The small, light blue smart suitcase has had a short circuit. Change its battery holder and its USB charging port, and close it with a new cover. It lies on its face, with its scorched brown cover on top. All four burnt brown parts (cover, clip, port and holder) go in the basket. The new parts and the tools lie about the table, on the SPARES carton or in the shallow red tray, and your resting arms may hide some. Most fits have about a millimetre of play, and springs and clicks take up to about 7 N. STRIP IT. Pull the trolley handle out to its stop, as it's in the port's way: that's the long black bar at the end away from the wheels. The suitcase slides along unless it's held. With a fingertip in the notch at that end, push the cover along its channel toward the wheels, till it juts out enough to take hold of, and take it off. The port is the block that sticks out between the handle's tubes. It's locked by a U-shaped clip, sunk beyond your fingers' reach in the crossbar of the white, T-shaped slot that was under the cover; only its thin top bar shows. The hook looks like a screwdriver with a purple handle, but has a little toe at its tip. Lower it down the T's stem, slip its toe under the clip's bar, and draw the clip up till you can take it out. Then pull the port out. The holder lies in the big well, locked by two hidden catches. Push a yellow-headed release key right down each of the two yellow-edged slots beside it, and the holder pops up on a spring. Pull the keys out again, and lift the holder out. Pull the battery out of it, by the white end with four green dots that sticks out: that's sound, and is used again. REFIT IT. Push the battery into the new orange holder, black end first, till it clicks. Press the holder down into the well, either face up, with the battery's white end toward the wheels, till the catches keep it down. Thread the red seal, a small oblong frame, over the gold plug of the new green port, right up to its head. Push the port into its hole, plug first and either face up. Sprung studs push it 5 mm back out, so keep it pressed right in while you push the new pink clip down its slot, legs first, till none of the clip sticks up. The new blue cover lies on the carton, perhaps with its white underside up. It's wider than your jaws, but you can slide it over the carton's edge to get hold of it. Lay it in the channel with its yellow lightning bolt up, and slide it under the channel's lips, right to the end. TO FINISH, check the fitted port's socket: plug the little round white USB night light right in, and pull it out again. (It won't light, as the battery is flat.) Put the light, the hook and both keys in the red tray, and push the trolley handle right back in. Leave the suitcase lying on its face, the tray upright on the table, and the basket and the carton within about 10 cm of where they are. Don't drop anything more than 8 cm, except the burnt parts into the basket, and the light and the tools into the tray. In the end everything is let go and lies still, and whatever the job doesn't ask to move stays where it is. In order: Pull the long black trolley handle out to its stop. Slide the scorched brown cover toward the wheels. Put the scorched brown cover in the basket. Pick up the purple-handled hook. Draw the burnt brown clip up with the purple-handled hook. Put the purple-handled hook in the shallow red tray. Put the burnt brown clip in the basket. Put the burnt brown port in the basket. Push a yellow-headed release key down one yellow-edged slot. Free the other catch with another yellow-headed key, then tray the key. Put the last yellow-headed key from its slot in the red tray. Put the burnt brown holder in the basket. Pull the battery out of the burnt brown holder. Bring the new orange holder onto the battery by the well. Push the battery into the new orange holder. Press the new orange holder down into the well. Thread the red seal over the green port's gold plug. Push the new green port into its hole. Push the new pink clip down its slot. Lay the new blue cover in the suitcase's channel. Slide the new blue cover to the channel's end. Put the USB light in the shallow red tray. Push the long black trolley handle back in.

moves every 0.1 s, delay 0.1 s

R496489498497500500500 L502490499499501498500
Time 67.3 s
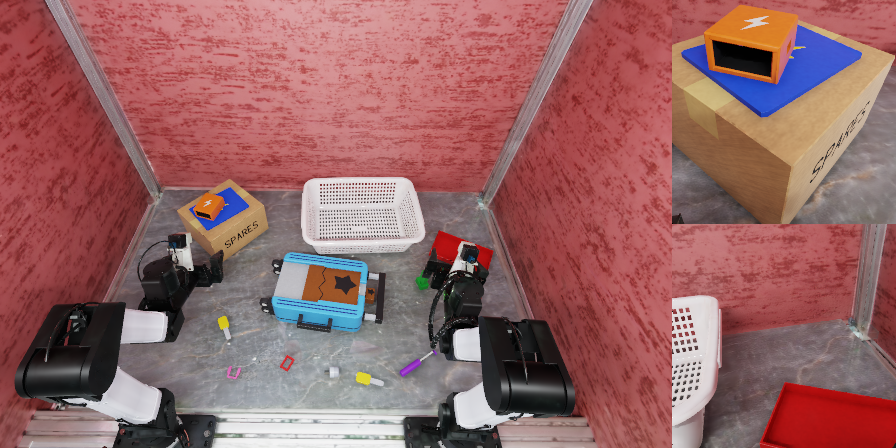C550 R577681381518510598598505481091 L414688387510528595599490492091

R492478496495500501500 L504479498497503496500
R482476492488499502500 L509477496494506491500
R474483490481499503500 L513478496492509487500
R471505486471500503500 L515494492487511483500
R472522481464501503500 L517505489483513481500
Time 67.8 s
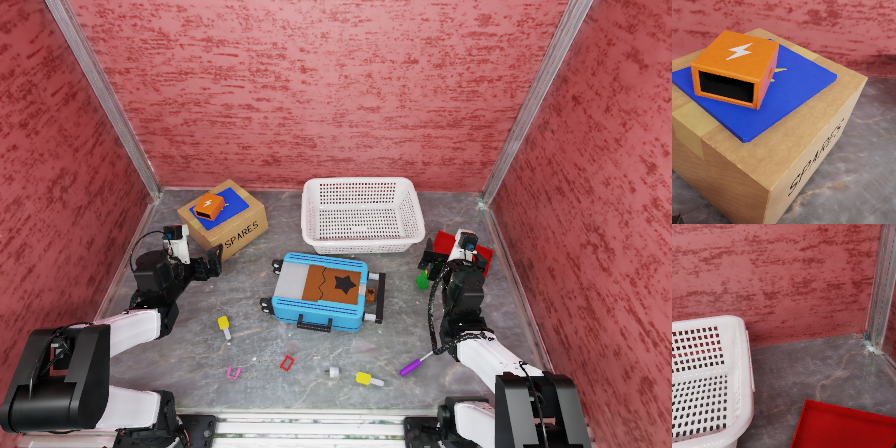C550 R568667380513516598599506486091 L417681387519531593597481486091

R474529477462502502460 L519506488482514480500
R476526474463503502460 L521500488484515480500
R476520473465503501460 L522497488486515480460
R477516472466504501460 L522496487486515479460
R477516472467503501460 L522497487486515479460
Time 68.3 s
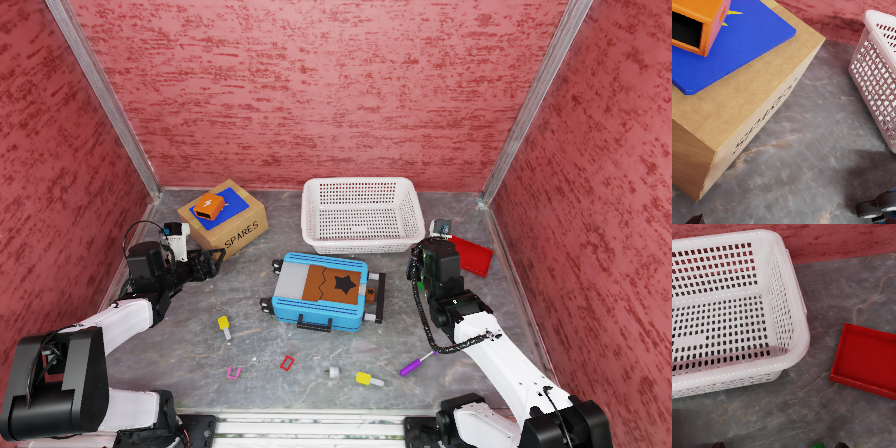C550 R553670375507552585599505488024 L423683383541542581587456478052

R478517470467503500476 L522497488485514479481
R478515469467503500494 L522500488485515479489
R477511469468503500500 L521500488484515479500
R476509469469502500500 L520500488484515479500
R475508468469501501500 L520498487485514479500
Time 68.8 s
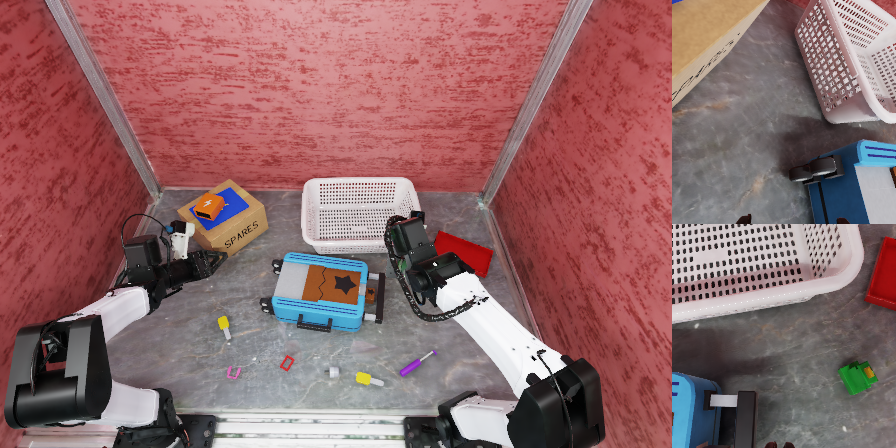C550 R540672369505579561599503488000 L430684380563543565570433476033

R474508467469501501500 L520497486485514479500
R473507466468501501500 L520497486485514479500
R474506466469500501500 L519495487485515479500
R477504466471500501500 L518495488486514479500
R487504470478501500500 L513494489490511483500
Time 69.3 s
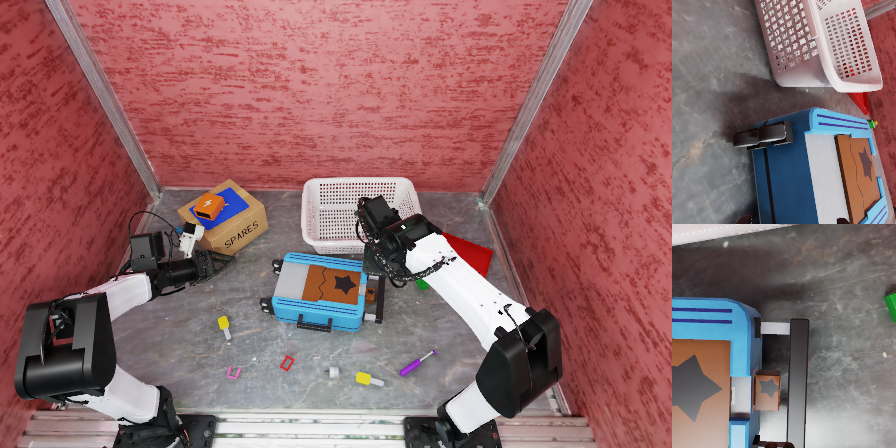C550 R527673364501594533599503489000 L437685377581536546550416480033

R491502473481501499500 L514494488489511483500
R492501475483500499500 L515493489488512482500
R495500481486500499500 L516493489487513480500
R498501484490500499500 L516494488487513481500
R503500486493500498500 L514494488489511483500
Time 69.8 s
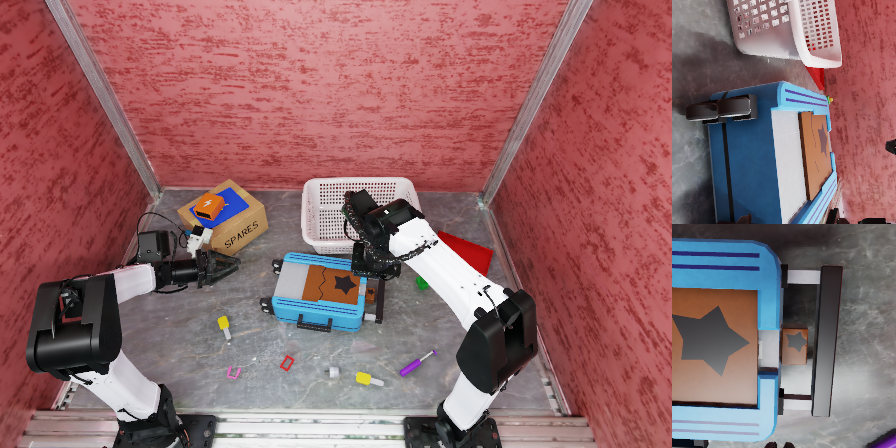C550 R522673359499598519599503488000 L440686374591526532531406488033

R503499489495500498500 L513492489491510485500
R503499490496500498500 L513492490492509486500
R503499491496500498500 L512492491492509486500
R502499493497500498500 L509493492493507488500
R501499495 L508493493493507489500
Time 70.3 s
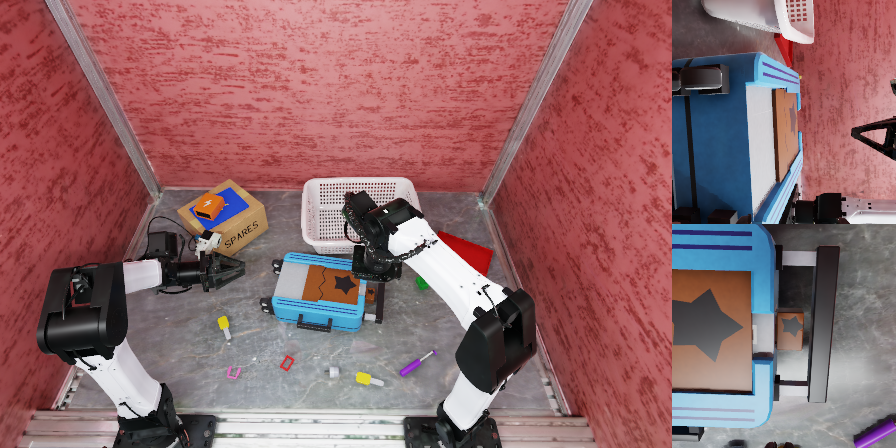C550 R523673357500599515599502488000 L444686372596516522518402495033

R501500498 L508493492493507489500
L507493494495506490500
L505494493496505492500
L503494494498503494500
L503493496499502495500
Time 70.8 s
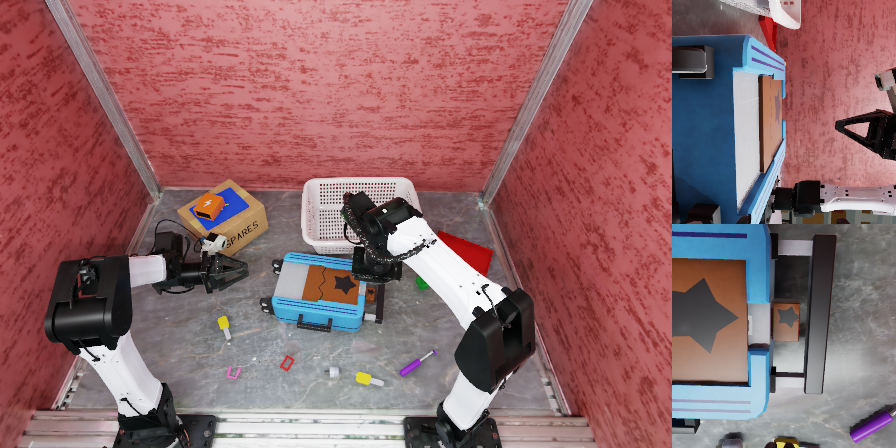C550 R523673356501599514599501488000 L446685371598511517512401499033

L502494497499502495500
L502494497498502496500
L502496497498502496500
L502497498499501498500
hold
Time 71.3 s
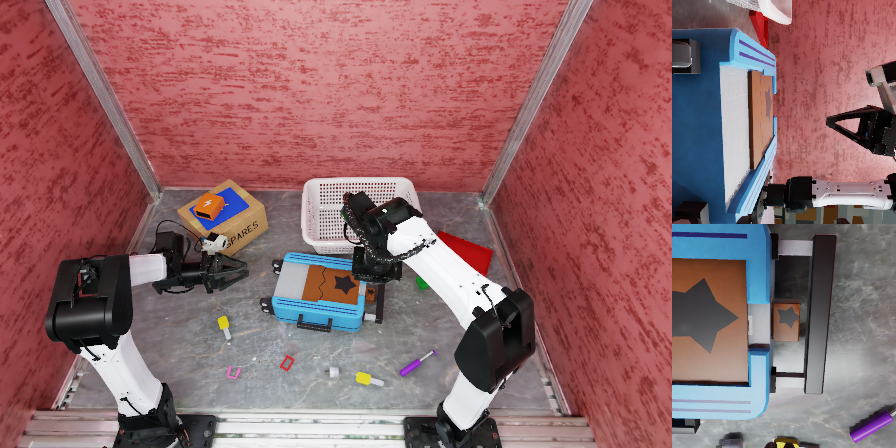C550 R523673356501599514599501488000 L446684371598508516508400499033

hold
hold
hold
hold
hold
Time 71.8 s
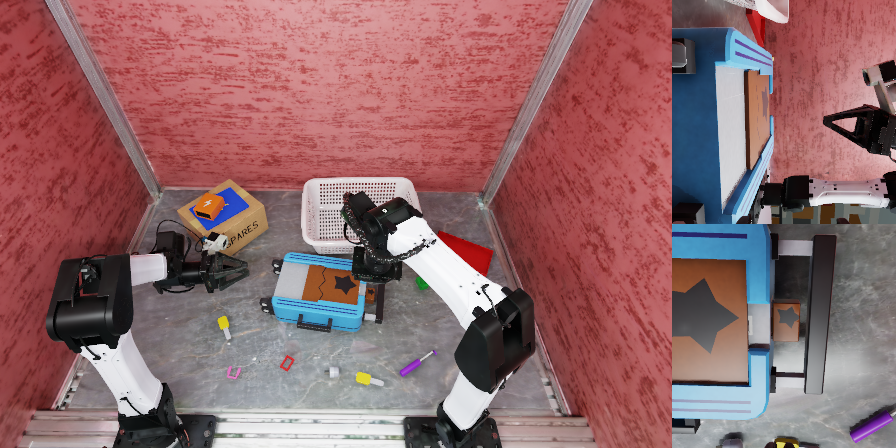C550 R523673356501599514599501488000 L446684371599507515508400500033

hold
hold
hold
hold
R500513499498501501500 L504508500501496501500
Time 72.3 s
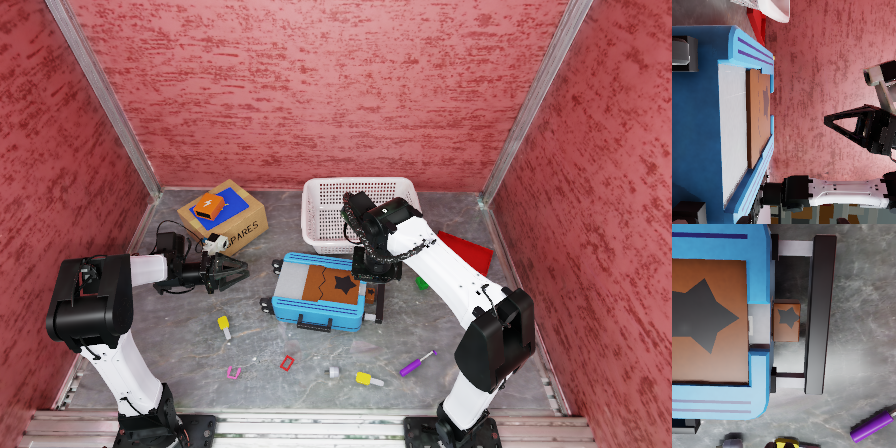C550 R523673356501599514599501488000 L446684371599507515508400500033

R501526497495502501500 L508516499502492502500
R501538494492502501500 L511522502503488504500
R501544492490503502500 L512520515508484506500
R500545493490503503500 L517521521510481507500
R499543493491503504500 L522525522509479506500
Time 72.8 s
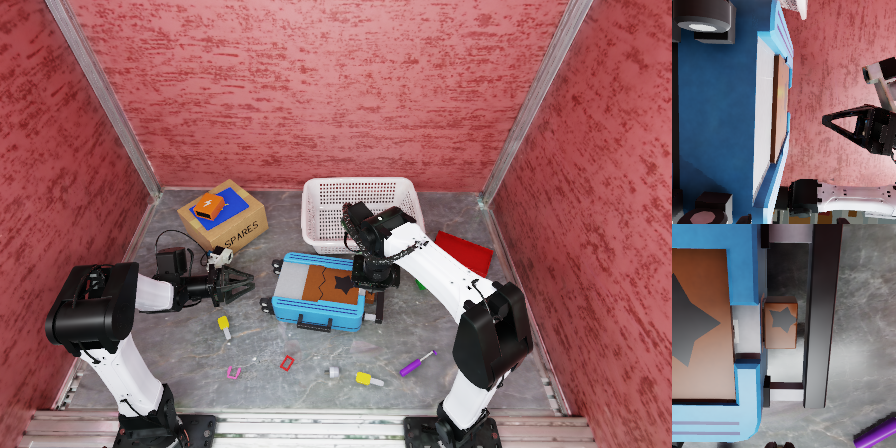C550 R524685355502600507599499486000 L451693366597511521511401503033

R498530494494502503500 L516517523508482504500
R497525496496502503500 L513504527509485502500
R496521497498501503500 L511494530509488501500
R498519496498501502500 L508497524506491500500
R499520495497501502500 L505500518504493500500
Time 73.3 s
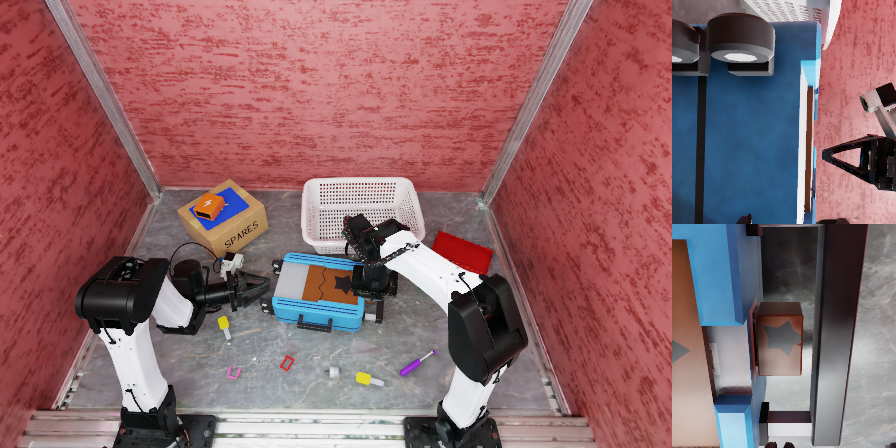C550 R524694355500600504599500485000 L460698369594513531513401500033

R499519495497501502500 L498501515503494501500
R500520495497501501500 L497501513503495501500
R500516494497501501500 L496502512503495501500
R500514494497501501500 L496502512503495501500
R500513494497501501500 L497502510502496501500
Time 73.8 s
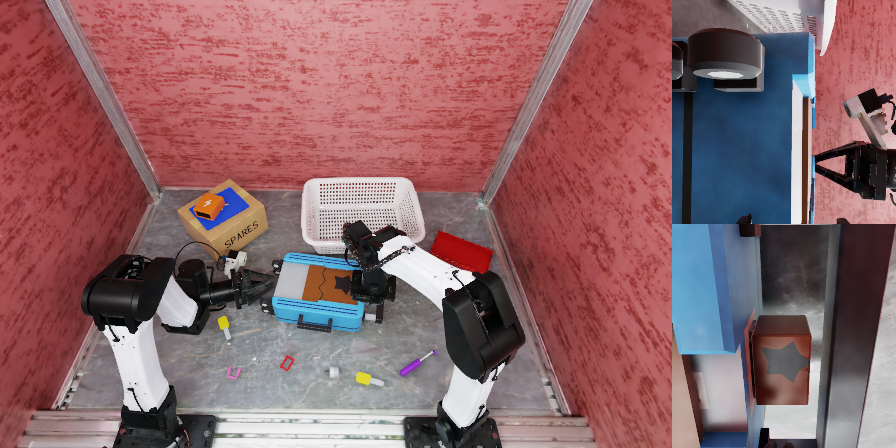C550 R523698355500600504599501485000 L460697371593512534514401499033

R501515493497501501500 L498502506
R501516493496501500500 L499501503
R501516492496501500500
R501513493497501501500
R501510492497501501500
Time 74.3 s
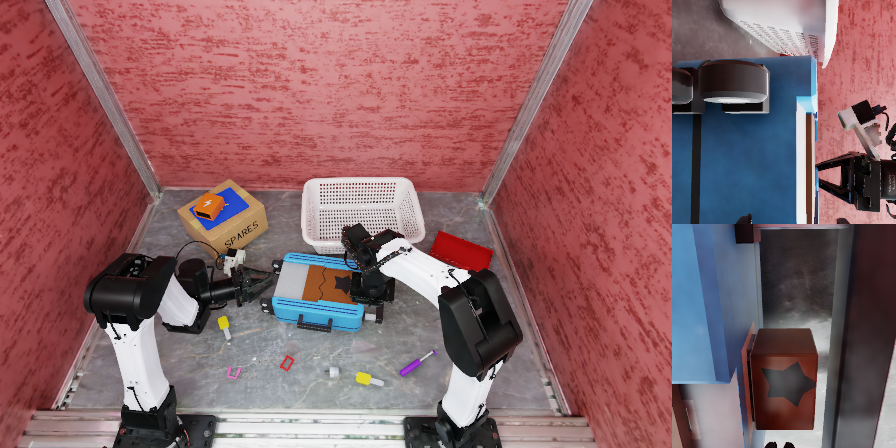C550 R523702356500600504599501485000 L460698373592513536514401499033

R501507492497501501500
R501505493497501501500
R501505492497501501500
R501505492497501501500
R502504493497501500500
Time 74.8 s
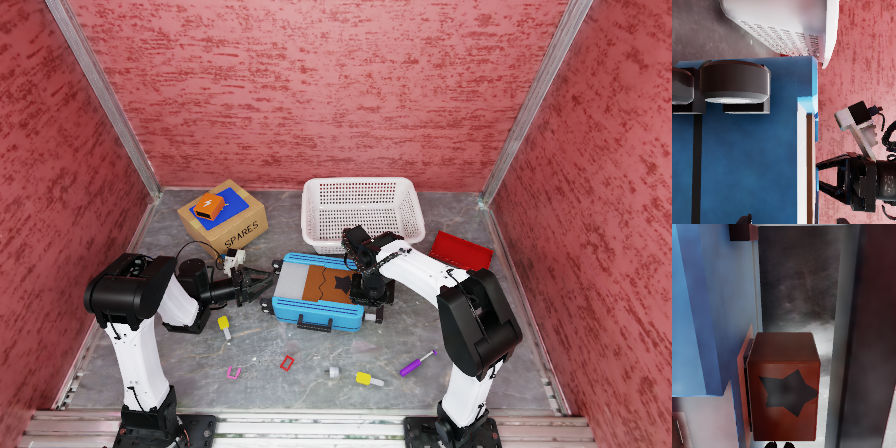C550 R523703355499600503599501485000 L460698373592513536514401499033

R501501496
R501500498
R501500498
R501500498
hold
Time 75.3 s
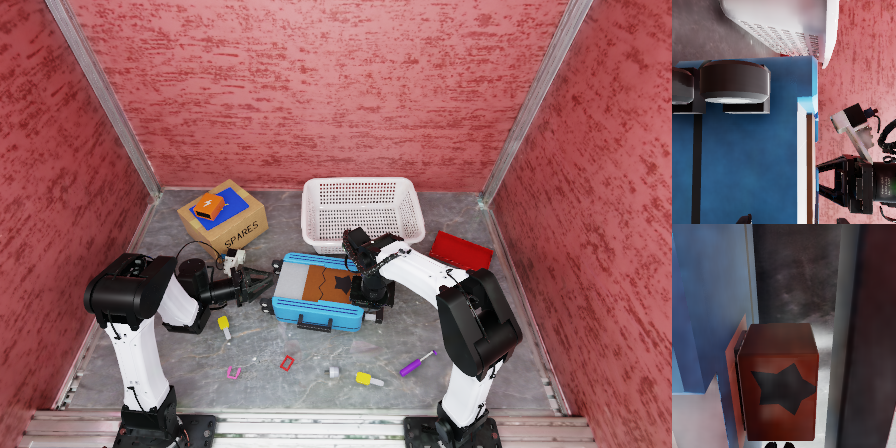C550 R523704354499600502599502484000 L460698373592513536514401498033

R501500498
hold
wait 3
R503500500500499500515
R505500500500499500515
R508499499500499500512
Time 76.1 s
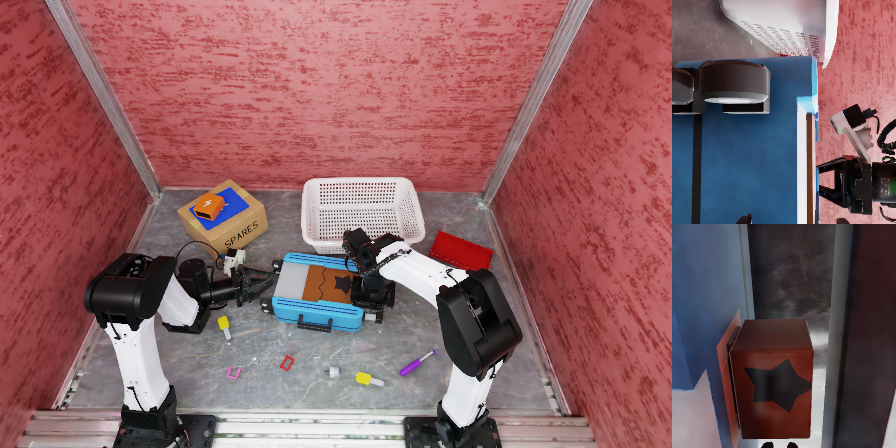C550 R525704353501600500599499483014 L460698373592513536514401498033

R505498501
R507498500501499501513
R510498500501499500513
R511498500501500500522
R510498500502500500515
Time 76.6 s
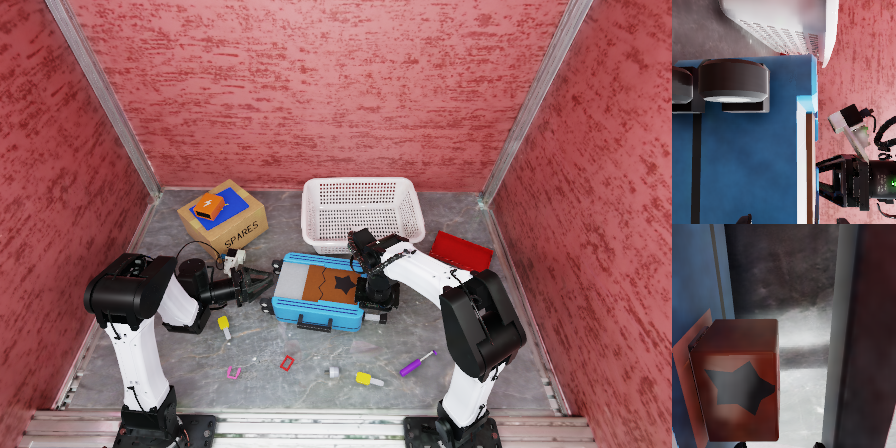C550 R527704353499600500599501485030 L460698373592513536514401498033

R510498500502500500522
R509498500502500500514
R509498500501500500522
R508498500501500500514
R508498500501501500522
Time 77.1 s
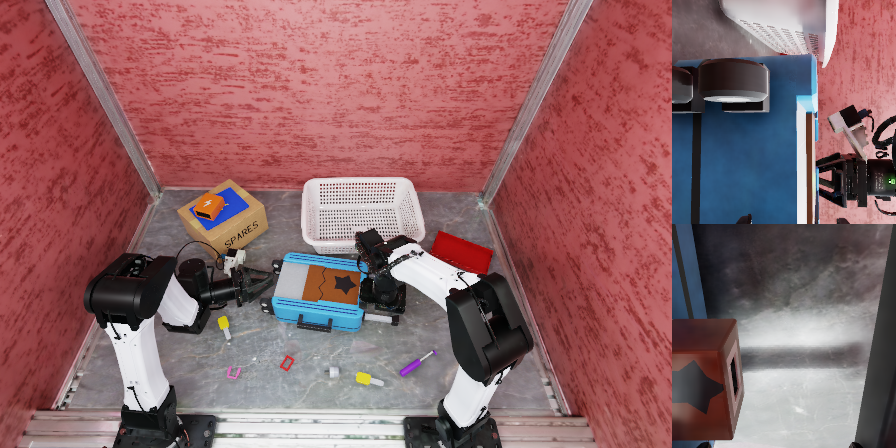C550 R531704352499600500599501485062 L460698373592513536514401498033

R507498501502501500514
R505498501502500500522
R502498502502500501515
R500499502502500501510
R497499504
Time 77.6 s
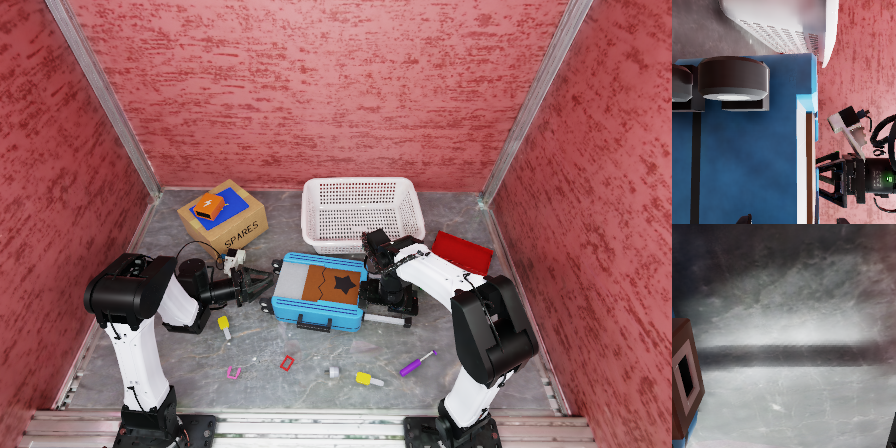C550 R533704351500600499599500484087 L460698373592513536514401498033

R497499504
R497499504
R497499504
R497499504
R497499504
R498499503
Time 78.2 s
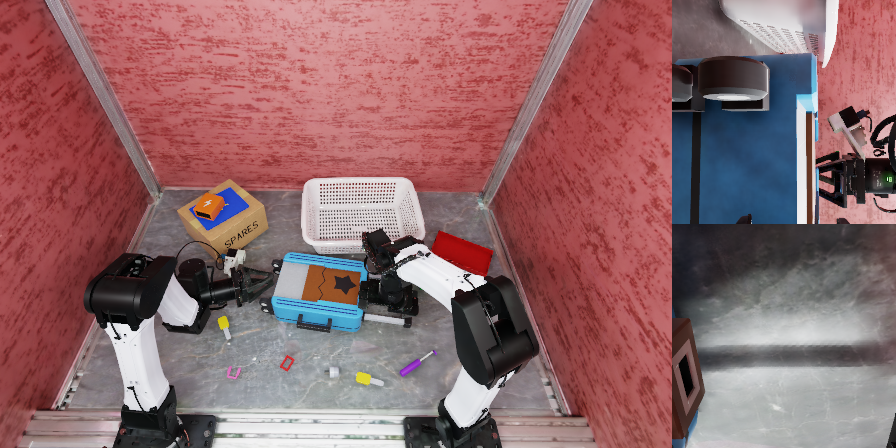C550 R533704351500600500599500484087 L460698373592513536514401498033

R498499502
R498499502
R498499502
R498499502
R498499502
R498499502
R498499502
R498499502
R498499502
R499499502
R499499502501500500460
R499499502501500500460
R501499499499499500460
R505500495497498499460
R505500495497498499460
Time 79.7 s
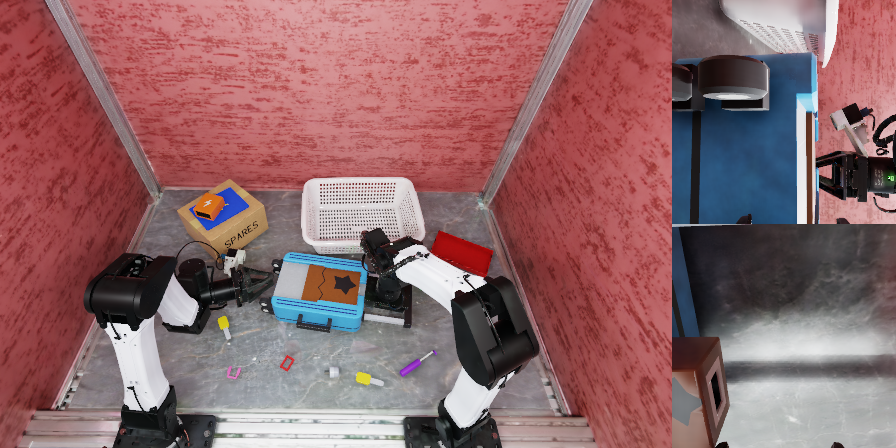C550 R531704354498600504598503482019 L460698373592513536514401498033

R505500495497498498481
R504500495497498498500
R503500496
R502499498
R501492500
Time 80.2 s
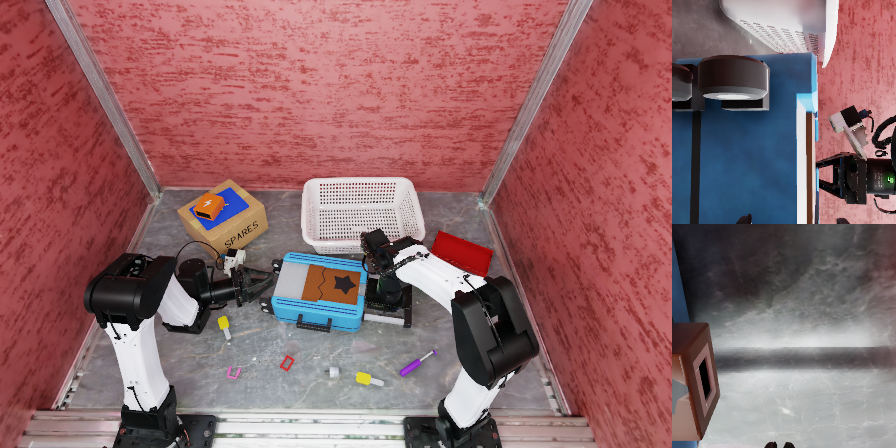C550 R532704352499600501599501484000 L460698373592513536514401498033

R501485501
R501479501
R501476500
R494478505
R485480511
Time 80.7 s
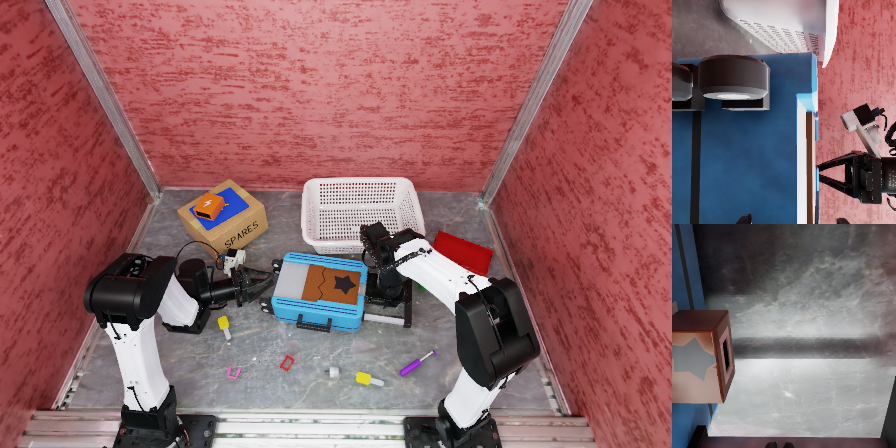C550 R531696353499600501599502485000 L460698373592513536514401498033

R480485514
R479494512
R483500506496502498500
R491503502496503498500
R492502502497503498500
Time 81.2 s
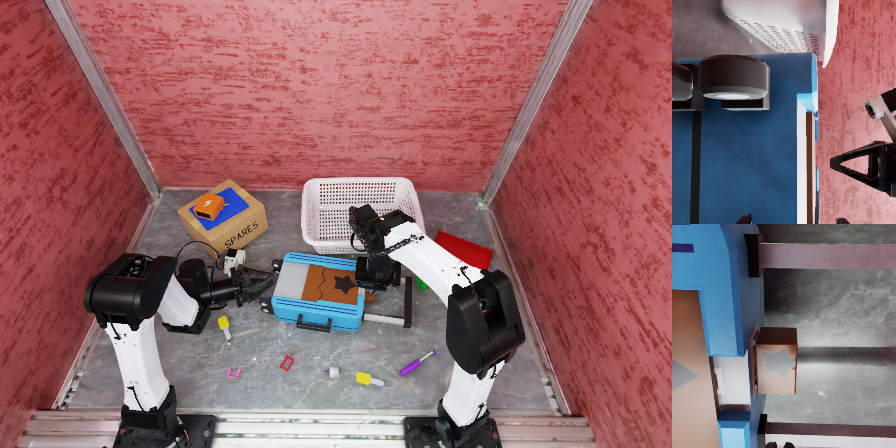C550 R524690360497600503599503486000 L460698373592513536514401498033

R492502502498502498500
R490502504
R491503504
R492503504498502499500
R493504504498502499500
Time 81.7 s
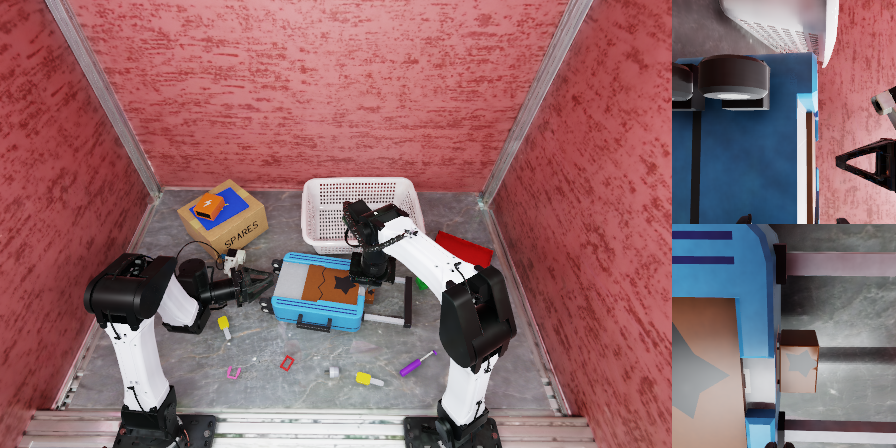C550 R522688361498600503599503485000 L460698373592513536514401498033

R492504504498502499500
R493505502498502499500
R494506501498502499500
R496507499498502498500
R497507499
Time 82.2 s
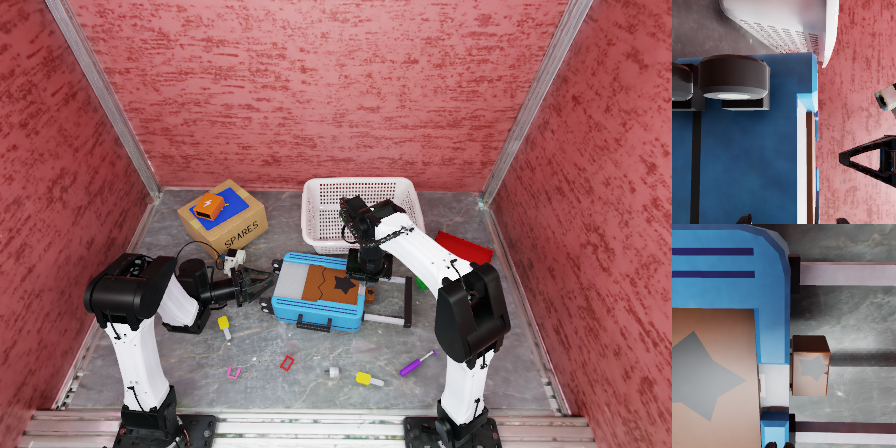C550 R520687363498600503599503485000 L460698373592513536514401498033

R497507499
R498506500
R498506501
R499503501
hold
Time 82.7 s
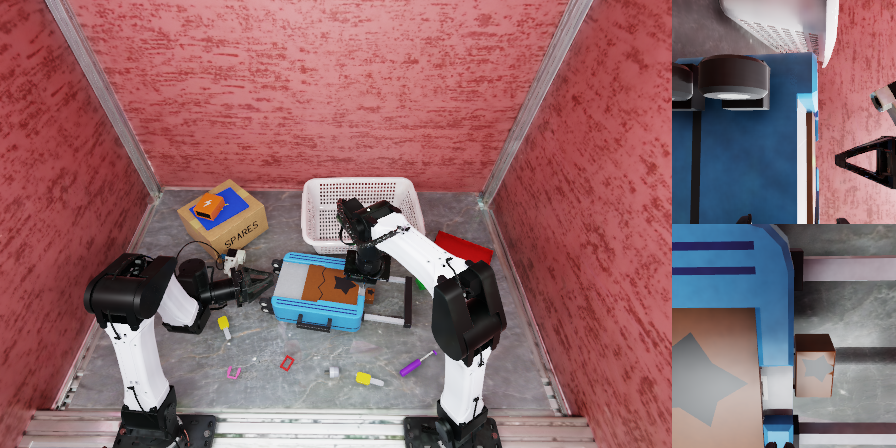C550 R519689362499600501599501483000 L460698373592513536514401498033

hold
hold
hold
hold
R500507501 L500499502
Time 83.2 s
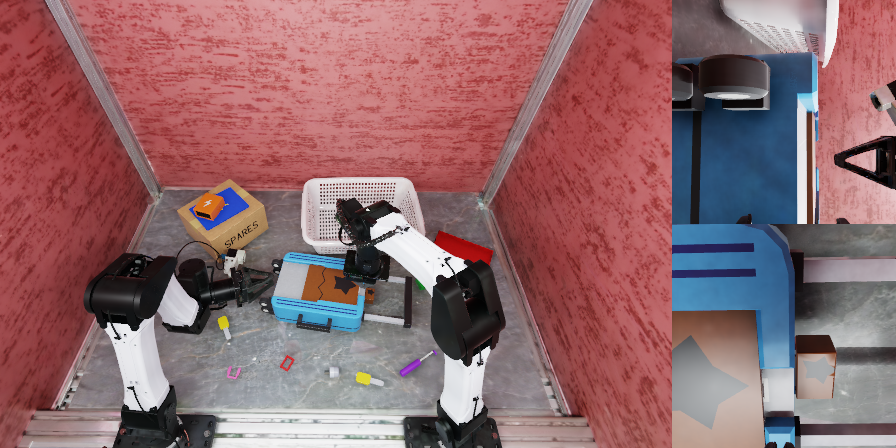C550 R519689362499600501599501483000 L460698373592513536514401498033

R500514501 L500500503500501500500
R500521501 L500500503
R500528500499500501500 L500499504
R499525500 L500498504
R498519501 L500498503
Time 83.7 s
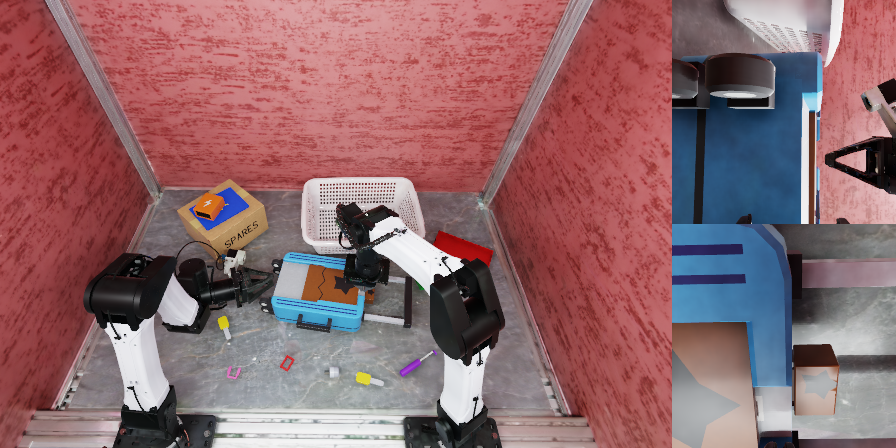C550 R520695362500600500599500483000 L460698373592513536514401500033

R498514502 L500498503
R498513501 L501498503
R499511499 L501498503
R499509499
R497507499
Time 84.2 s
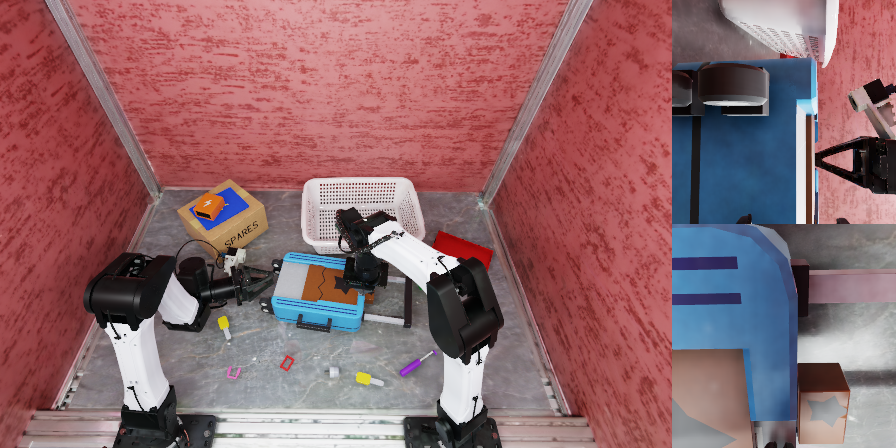C550 R519697363499600502599501483000 L460698374593513536514401498033

R494507499
R492507499
R491505500
R490505501
R489505502
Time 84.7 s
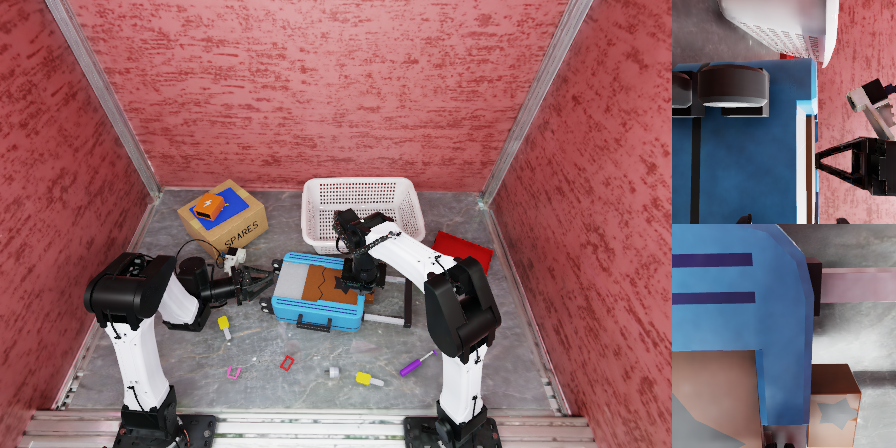C550 R518698363500600501599500483000 L460698374593513535514401498033

R488505501
R486505502
R481505503
R477505503
R474505503499500503500
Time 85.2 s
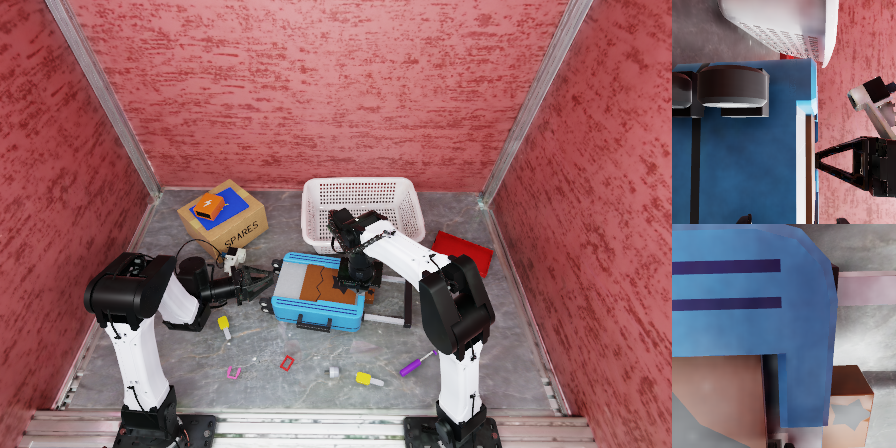C550 R516698364502600501599498483000 L460698374593513535514401498033

R473505503499500503500
R474505502499501503500
R476505502498501503500
R477505501498501503500
R479503501498501503500
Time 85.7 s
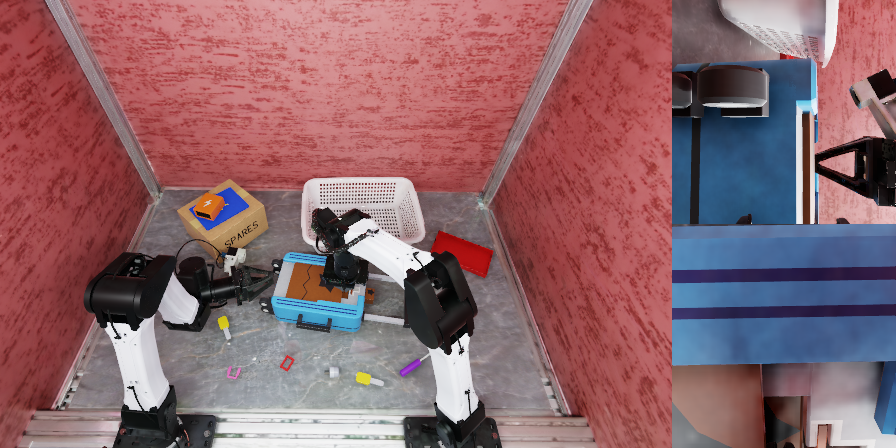C550 R506699366501600502599499484000 L460698374593513535514401498033

R480501500498501503500
R480501499498501502500
R480501499498501502500
R480502498497501501500
R482502498497501501500
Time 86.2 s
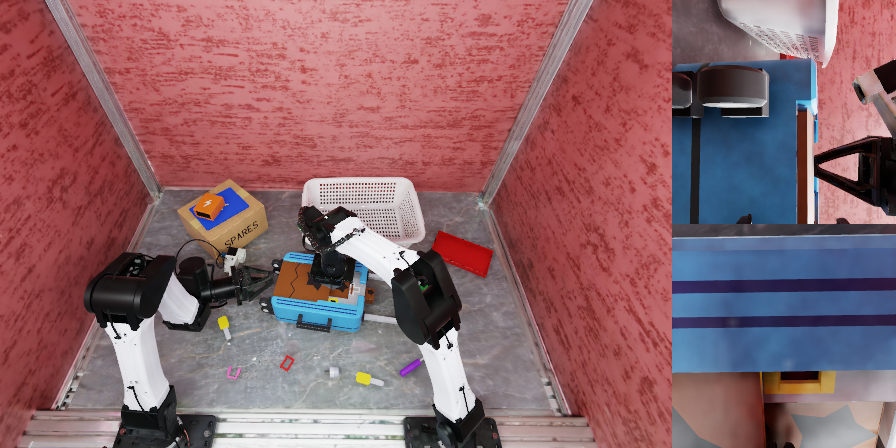C550 R499698367500600503599500484000 L460698374593513535514401498033

R485503498497501501500
R488503497497501501500
R493503496497501501500
R492502497
R491502497
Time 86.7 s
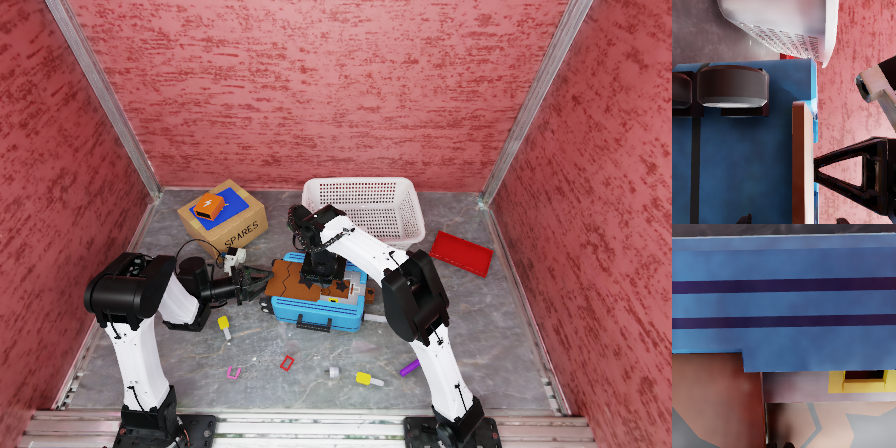C550 R495698368500600502599500483000 L460698374593513535514401498033

R489502498
R489503498
R492504497
R495504496
R497503496
